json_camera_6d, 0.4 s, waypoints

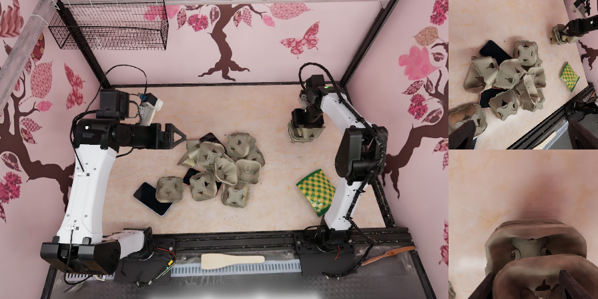R 312 -98 1000, -3 29 96, 100 -3 4, 61. L -159 -33 724, 58 2 81, 81 0 -58, 92. Camera 917, 0 -49 -87
{"right": {"position": [0.312, -0.098, 1.000], "rotation": [-0.042, -0.956, 0.290, 0.999, -0.032, 0.038], "gripper": 0.061}, "left": {"position": [-0.159, -0.033, 0.724], "rotation": [0.012, -1.000, 0.015, 0.812, 0.001, -0.583], "gripper": 0.092}}

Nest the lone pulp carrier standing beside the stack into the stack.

{"right": {"position": [0.313, -0.087, 1.013], "rotation": [-0.050, -0.950, 0.308, 0.998, -0.039, 0.042], "gripper": 0.051}, "left": {"position": [-0.159, -0.033, 0.724], "rotation": [0.011, -1.000, 0.016, 0.812, 0.000, -0.584], "gripper": 0.092}}
